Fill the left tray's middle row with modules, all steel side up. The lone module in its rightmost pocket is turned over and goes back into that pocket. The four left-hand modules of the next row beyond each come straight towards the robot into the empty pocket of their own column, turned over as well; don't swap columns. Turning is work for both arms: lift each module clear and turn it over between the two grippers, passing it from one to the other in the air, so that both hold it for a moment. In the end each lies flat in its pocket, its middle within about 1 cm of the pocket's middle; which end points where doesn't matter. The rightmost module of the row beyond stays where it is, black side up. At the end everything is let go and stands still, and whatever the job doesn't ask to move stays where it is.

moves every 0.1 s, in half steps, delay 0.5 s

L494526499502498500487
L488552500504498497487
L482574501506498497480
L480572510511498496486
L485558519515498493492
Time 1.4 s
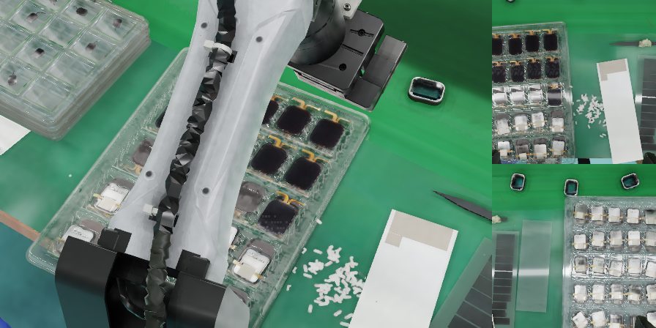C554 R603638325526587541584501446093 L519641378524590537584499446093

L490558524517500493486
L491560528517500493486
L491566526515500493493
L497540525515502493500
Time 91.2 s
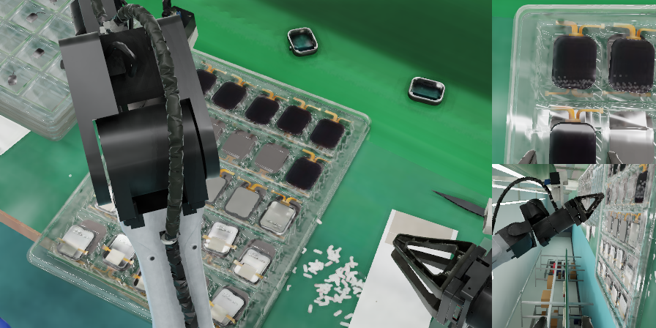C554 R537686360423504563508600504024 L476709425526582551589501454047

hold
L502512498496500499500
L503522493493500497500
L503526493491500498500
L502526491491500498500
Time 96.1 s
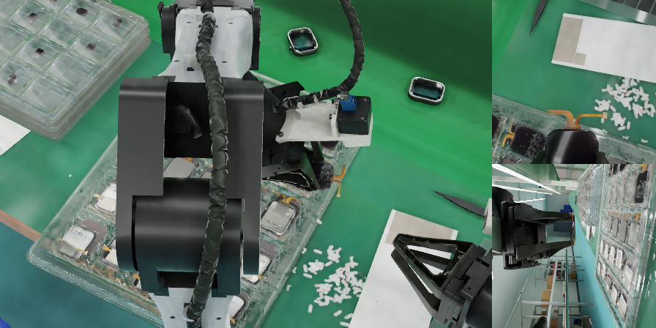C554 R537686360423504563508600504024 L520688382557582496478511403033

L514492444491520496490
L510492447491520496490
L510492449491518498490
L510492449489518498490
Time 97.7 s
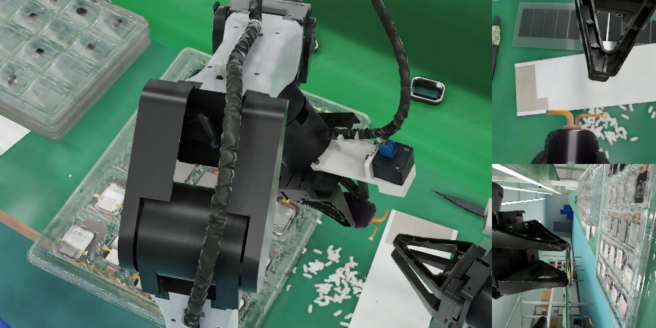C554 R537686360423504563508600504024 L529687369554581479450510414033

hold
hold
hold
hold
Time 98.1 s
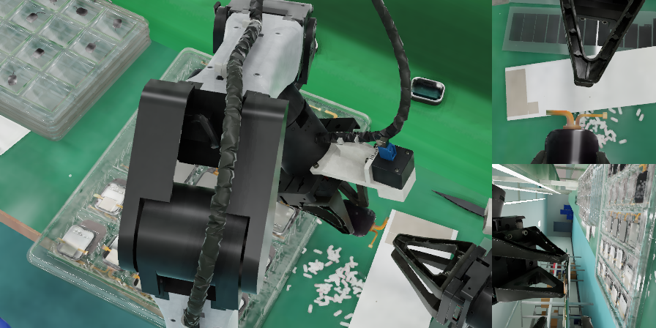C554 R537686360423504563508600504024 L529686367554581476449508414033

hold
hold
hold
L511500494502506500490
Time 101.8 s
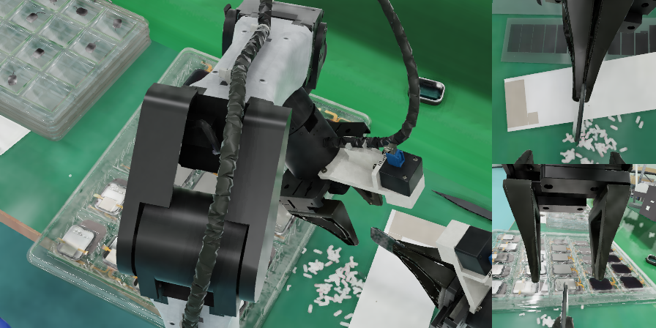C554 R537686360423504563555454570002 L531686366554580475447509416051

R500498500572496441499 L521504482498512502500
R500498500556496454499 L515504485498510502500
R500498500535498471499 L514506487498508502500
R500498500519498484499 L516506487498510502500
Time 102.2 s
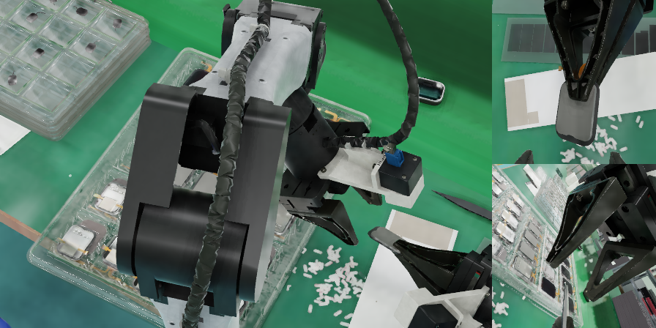C554 R537686360423504563520407530002 L532686365554580474446510417051

R500498500509498492499 L515506485498510502500
R500498500505500495499 L514506489498510502500
L509506492498506502500
L506506497
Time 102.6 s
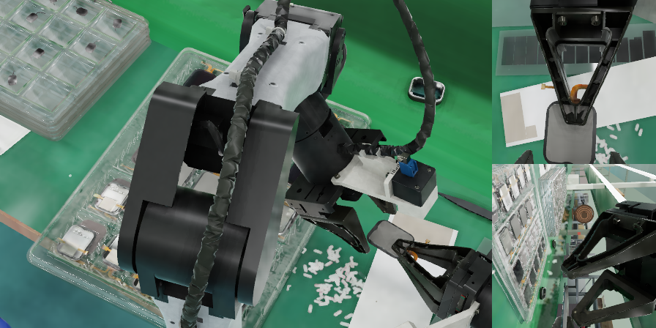C554 R537686360423504563495400500002 L534686363552580471441510420051

L502506498
L502506498
L502506500
L502506498
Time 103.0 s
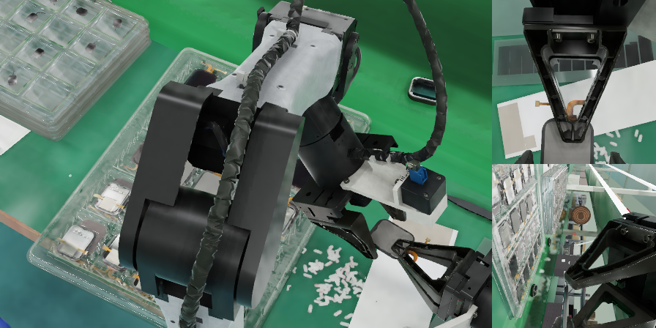C554 R537686360423504563491400496002 L536686361551580469438509422051

L502506500
hold
hold
hold
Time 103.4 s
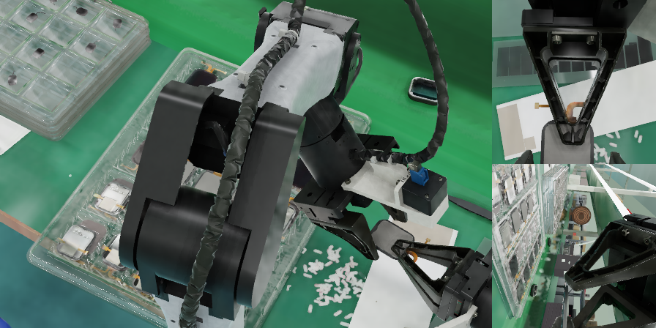C554 R537686360423504563491401496002 L536686361551580469438509422051

hold
L503498504502500500474
L503498507502500500474
L503498507500500500485
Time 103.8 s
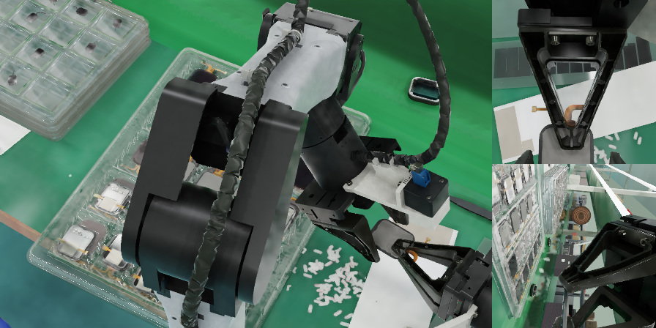C554 R537686360423504563491401496002 L537686361551580468437508423051

L501498506500500500491
R500500500500500500523 L501498504500500500492
R500500500500500500523 L500498502500498500492
R500500500500500500516 L495498507500496500490
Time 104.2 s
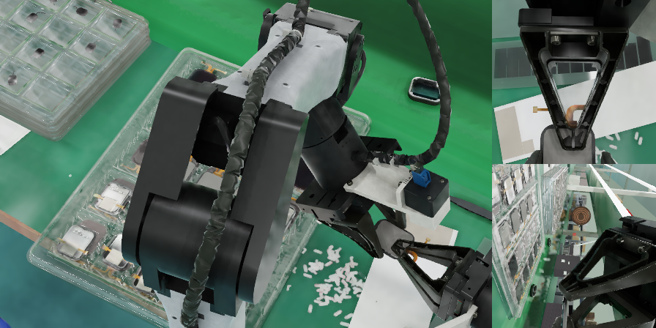C554 R537686360422504563491400496002 L537686361551580468437509423034

L490498512500492500490
L478498523500486500490
L467498531500480500490
L449498542500466500490
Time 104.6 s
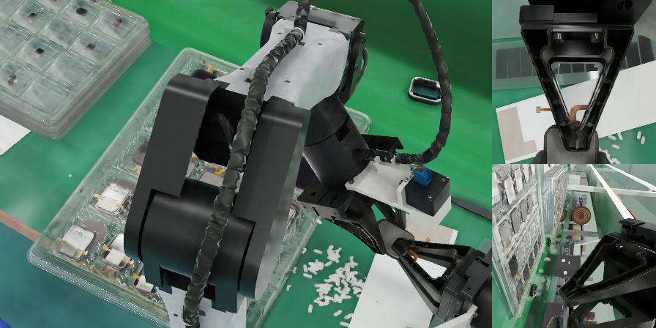C554 R537686360423504563491400496024 L537687361550580468437509423034

L440500548500458500490
L432500550498450500490
L432502546498448500490
L431504542498448498490
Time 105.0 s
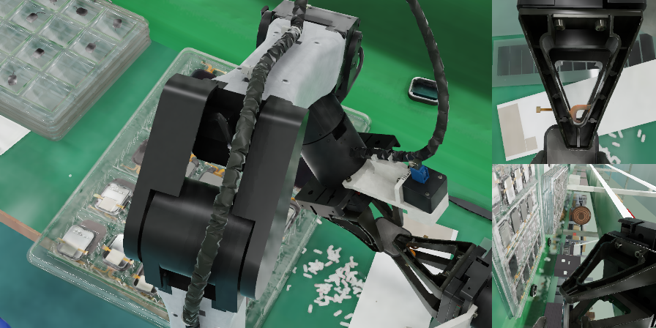C554 R537686360423504563491400496024 L535686363552580470440509421034

L430504540500448498490
L431502542500448498490
L433502542501446496490
L435502543501446496490
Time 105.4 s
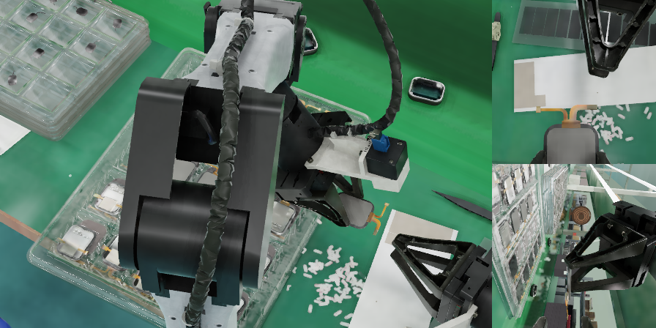C554 R537686360423504563491400496024 L525687372557580483460508409034

L435502543501446496490
L433502546501446496490
L434504547501444496490
L432508546501444494490
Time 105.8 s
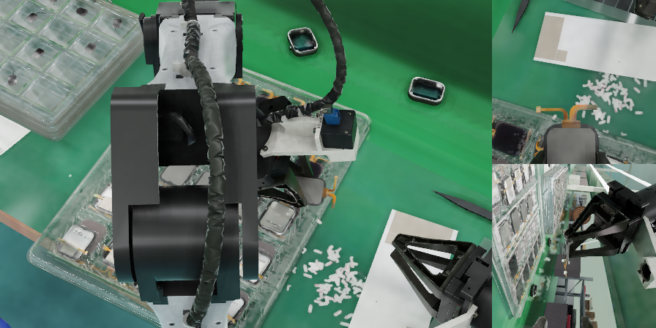C554 R537686360423504563491400496024 L513688380559581498486508401034

L432510548501444494490
L430514548501444494490
L430518550499444494490
L430524548499444494490
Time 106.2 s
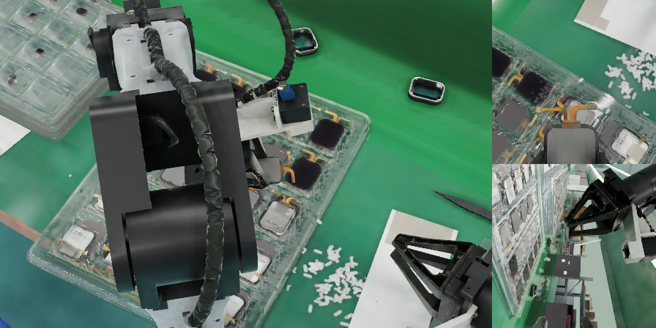C554 R537686360423504563491400496024 L502689387557581514513508401034

L426524549499442496490
L424528549500442498490
L420530552500442500490
L420536552500440500490
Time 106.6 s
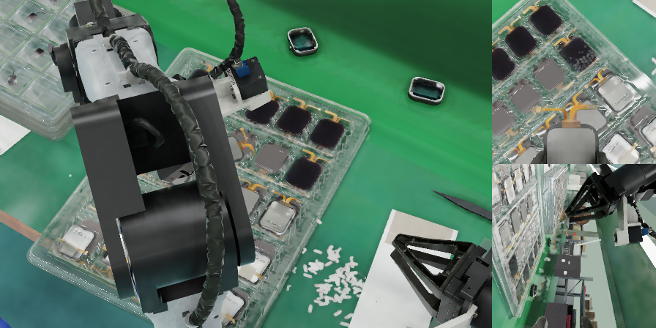C554 R537686360423504563491400496024 L491691394552580529539508408034

L424536547500442500490
L440528536502454500490
L449528530502460502490
L458530524504464501490
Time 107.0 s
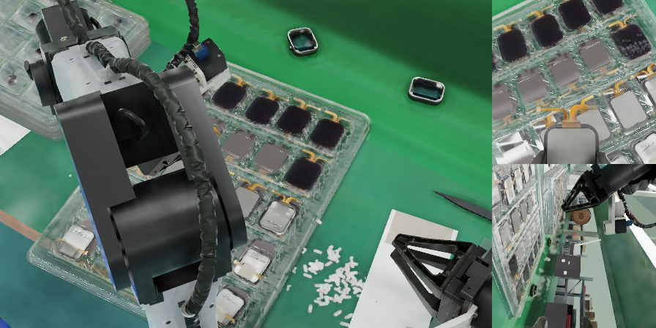C554 R537686360423504563491400496024 L481694401544580541562506422034

L461534522502466502490
L463532519502470502490
L467522519505476503490
L474518511503482504490
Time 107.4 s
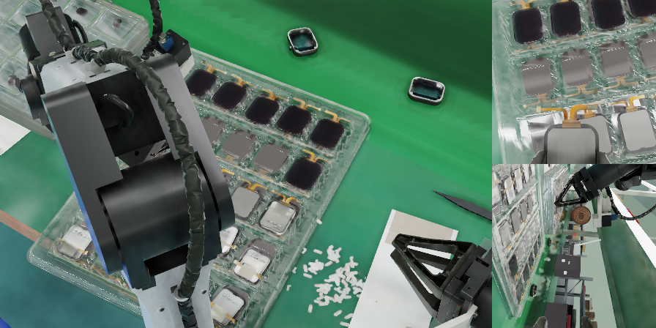C554 R537686360423504563491400496024 L473699407534580549579504439034

L481518506500488502490
L484520501498490500490
L487524498498492500490
L487522498498494500490
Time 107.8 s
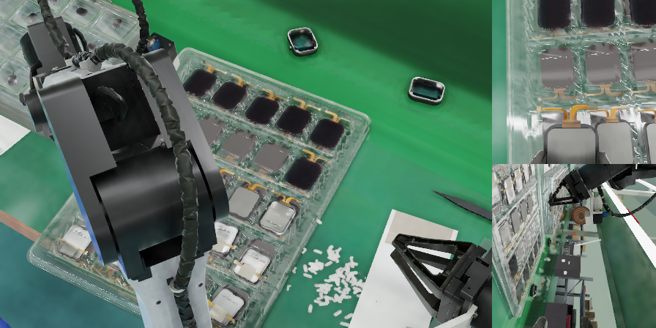C554 R537686360423504563491400496024 L470704409528581552586503448034

L488516500
L488512500
L488506500503496504490
L488504500503496504490
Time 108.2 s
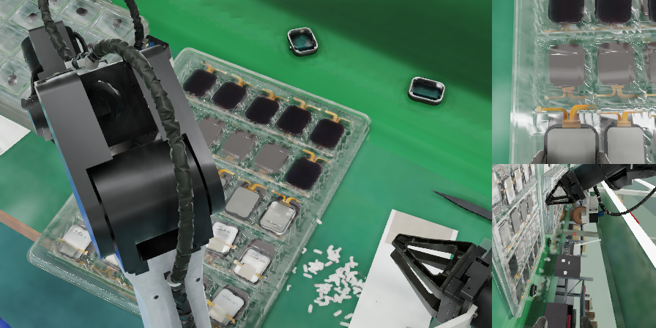C554 R537686360423504563491400496024 L469706409527582551587502450033

L488504500503494504490
L490502500
L492502500
L494498501
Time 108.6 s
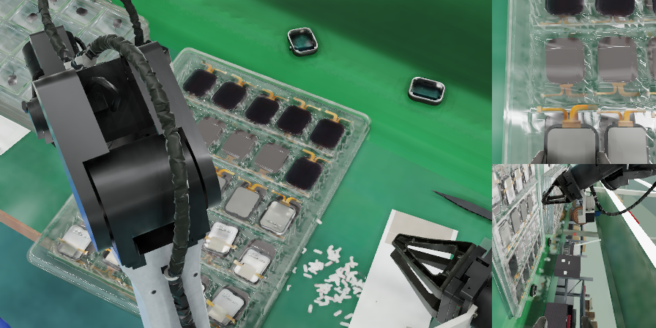C554 R537686360423504563491400496024 L470708409528582550587501451033

L496496501
hold
hold
L502508498498502498490
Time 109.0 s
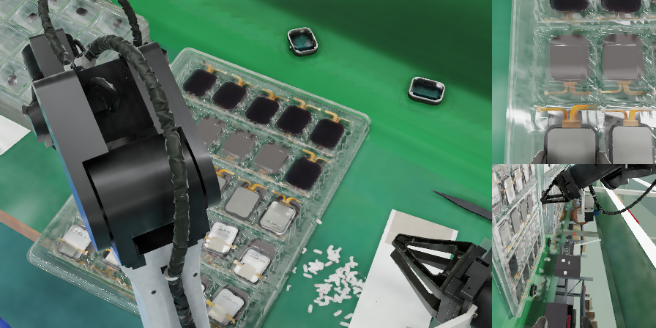C554 R537686360423504563491400496024 L468708409526582551588502452033

L499520496495502497490
L501528496493502495490
L503532493491502494490
L505526495493502495490
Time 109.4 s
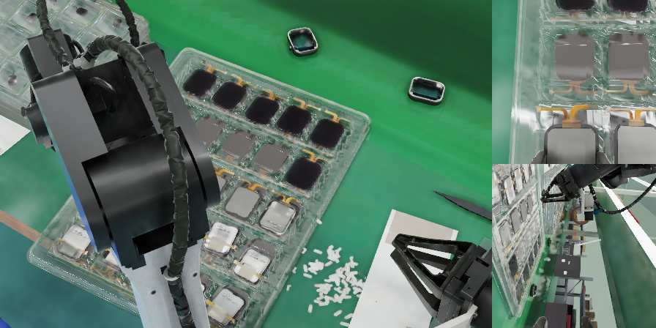C554 R537686360423504563491400496024 L468709409525582551588502453033

L504516499
L504508501498502498514
L502506502498502498508
L502500502500502498505
L503496504502502500500
L500476508507502503500
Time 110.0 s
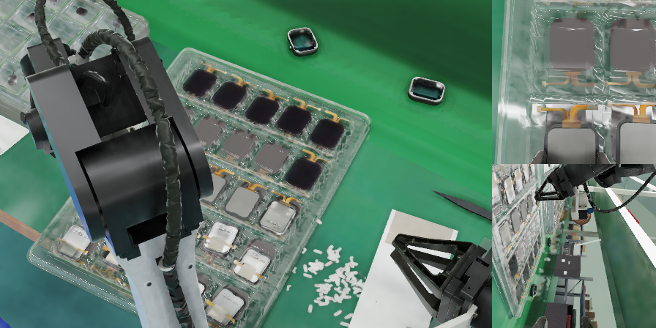C554 R537686360423504563491400496024 L468712408526583548589499453033

L498458513511502504500
L501434506509502504506
L506416501507502503506
L521404482502502500511
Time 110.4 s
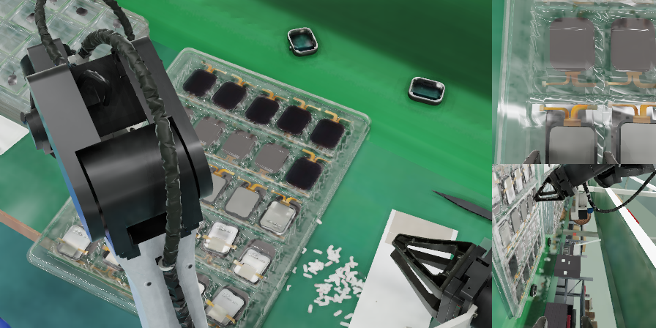C554 R537686360423504563491400496024 L468712408526583548589499453042

L534402465498502498508
L549416448495502497512
L552436443493502495508
L552458445491502496505
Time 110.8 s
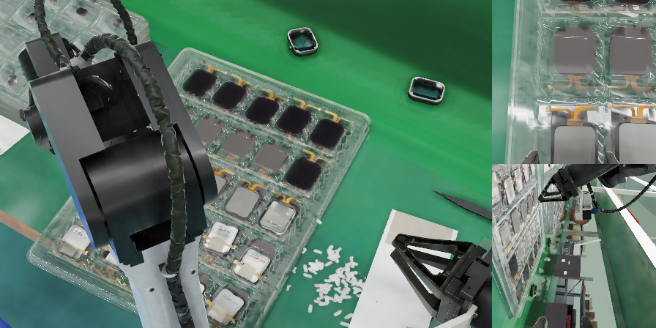C554 R537686360423504563491400496024 L468707408525582551589502453047

L540486456489502494500
L537496458489502494508
L534496463491502496508
L534494465493502497500
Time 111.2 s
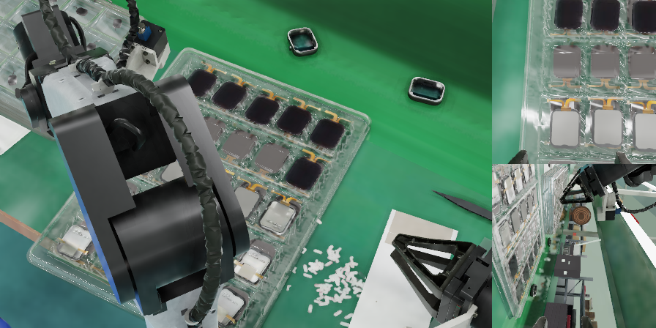C554 R537686360423504563491400496024 L472691403524581554589504454061

L531488472
L526490477
L522494477
L522494479494502499500
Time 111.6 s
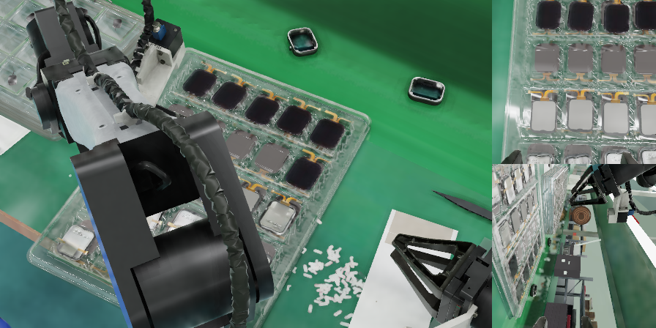C554 R537686360423504563491400496024 L476690397526582551589501454069

L522494479494502499500
L522492479
L517494484
L514496487
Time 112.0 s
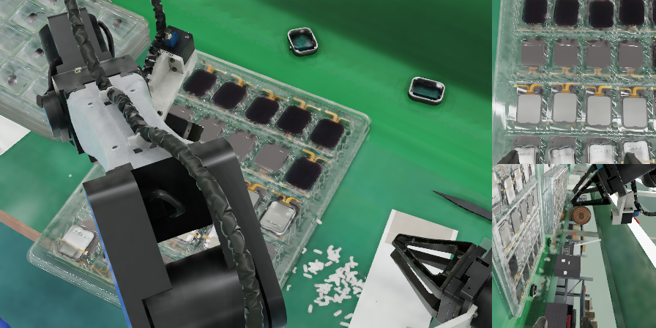C554 R537686360423504563491400496024 L479688395526582551589501454069

L511500492
L511500492
L511500492
L511500492
